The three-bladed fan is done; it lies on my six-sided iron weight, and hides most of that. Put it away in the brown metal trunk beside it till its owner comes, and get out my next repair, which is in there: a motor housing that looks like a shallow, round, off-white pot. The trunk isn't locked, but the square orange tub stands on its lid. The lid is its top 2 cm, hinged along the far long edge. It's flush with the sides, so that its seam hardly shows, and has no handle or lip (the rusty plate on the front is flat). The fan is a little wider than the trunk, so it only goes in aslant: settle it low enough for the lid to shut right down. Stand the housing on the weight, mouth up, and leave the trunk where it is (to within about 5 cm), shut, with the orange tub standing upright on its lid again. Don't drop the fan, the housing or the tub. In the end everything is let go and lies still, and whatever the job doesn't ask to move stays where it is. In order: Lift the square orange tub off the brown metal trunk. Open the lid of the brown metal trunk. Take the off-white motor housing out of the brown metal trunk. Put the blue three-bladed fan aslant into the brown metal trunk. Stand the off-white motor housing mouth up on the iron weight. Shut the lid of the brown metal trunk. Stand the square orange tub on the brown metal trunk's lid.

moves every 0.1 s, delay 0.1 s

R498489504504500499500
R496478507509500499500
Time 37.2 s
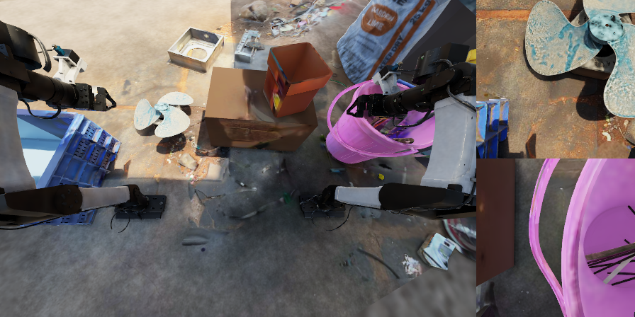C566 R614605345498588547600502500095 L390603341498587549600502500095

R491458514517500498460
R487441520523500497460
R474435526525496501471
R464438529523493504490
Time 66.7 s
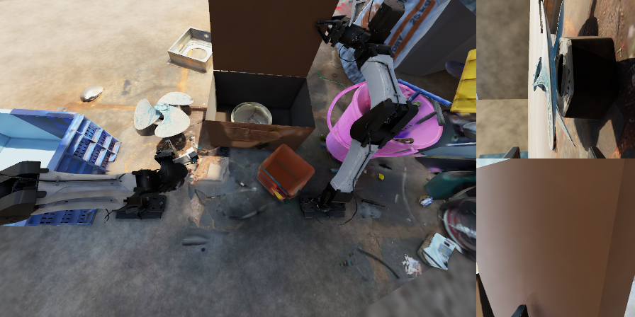C566 R577577425421501561560512579050 L433646331483518597512598484044

R496516507494501501500 L493500500501497499500
R496514506495501500500 L494500501
R496514505495501500500 L494500501
R496513504495500500500 L494500500
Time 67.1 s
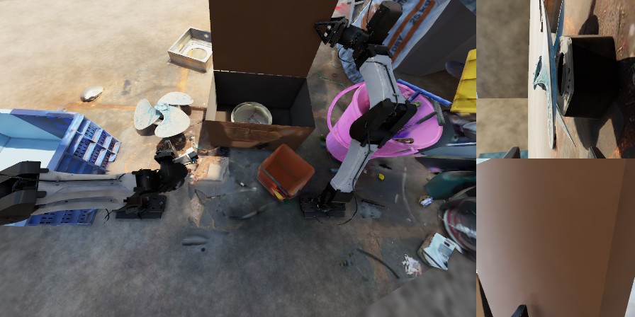C566 R577579426421502561561513578050 L433646331482517597512598485044

R497512504495500500500 L495500500
R496512504495500500500 L495500500
R497511504496500500500 L495500500
R497510503496500500500 L495500500
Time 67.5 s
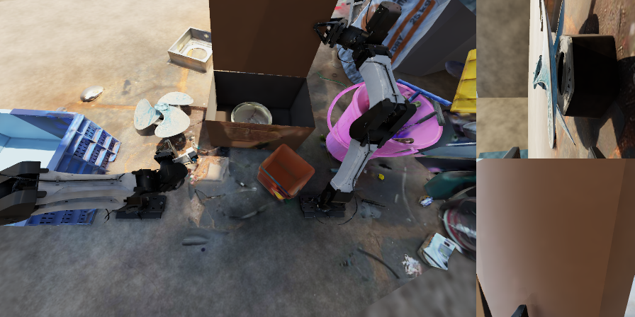C566 R578579427421502561561514578050 L433646331482517597513598485044

R497509503497500500500 L495500500
R496509503497500500500 L495500500
R496509503497500500500 L495500500
R497509503497501500500 L495500500
R497509503497501500500 L495500500
R497509503497500500500 L496500500
R496509502497500500500 L497501500
R496509502497500500500 L497502499
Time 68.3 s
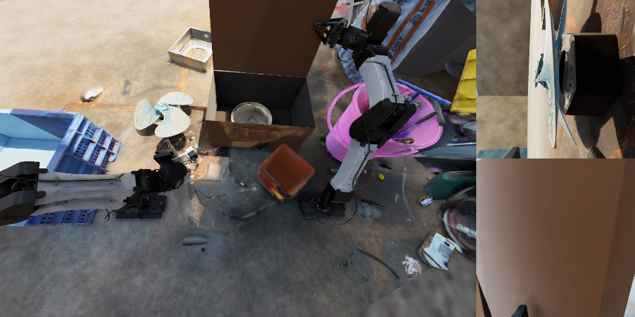C566 R578580427421502561561514578050 L432646331481517597514598486044

R496509503497500500500 L498502499
R505510500496500501538 L498502499
R514510498496500501538 L498502499
R527512493496501500520 L498502500
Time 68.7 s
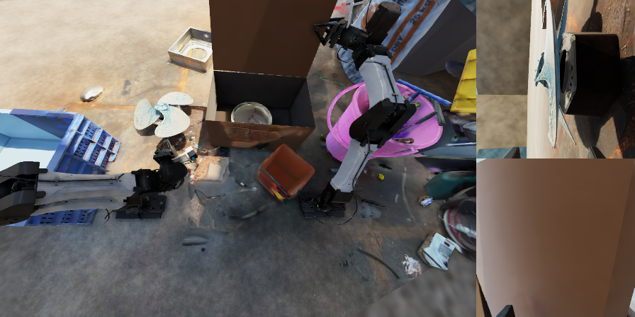C566 R577580427421503561561514578077 L432646331480517597514598486044

R537509488496502500500 L498502500
R535501486497502500500 L498502500
R522496473495504496464
R507496461492505491464
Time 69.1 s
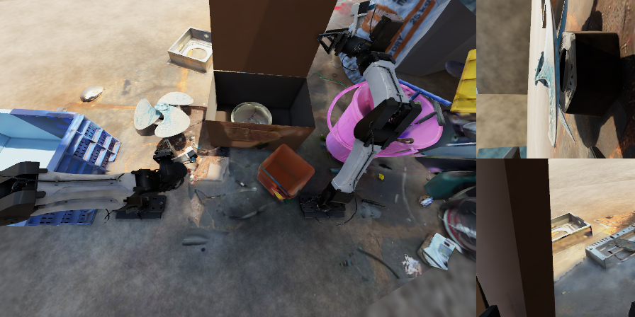C566 R589588426423507563563521575079 L432646331480517597514598486044

R494505455486506488481
R489512457484508486500
R484527463480509486500
R481542467476509486500
